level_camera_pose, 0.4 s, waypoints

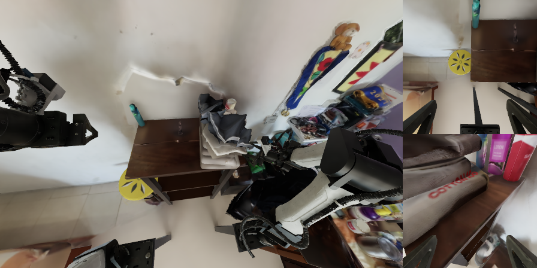R 287 540 331, -75 33 57, 61 1 79, 94. L -310 257 181, -9 86 50, 99 1 15, 94. Camera 575, 5 79 61, 100 -6 0
R572635333425533557561501579094 L423564295491586550599501515094

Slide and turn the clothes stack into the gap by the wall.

R570635332422528556559501581094
